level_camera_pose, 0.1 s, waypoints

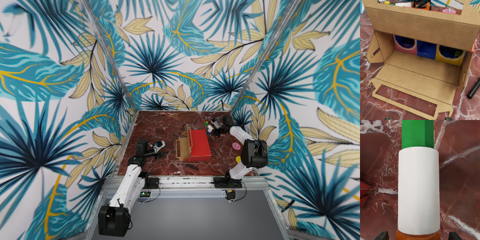R 331 791 505, -26 86 44, 86 0 50, 52. L -89 715 298, 86 35 38, 40 0 -91, 44. Camera 890, 1 78 63, 100 -2 0
R583698376474586544586500550052 L478679324586535538540500409044

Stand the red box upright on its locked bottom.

R583696375474587543586500551052 L478679324586534537539500408044
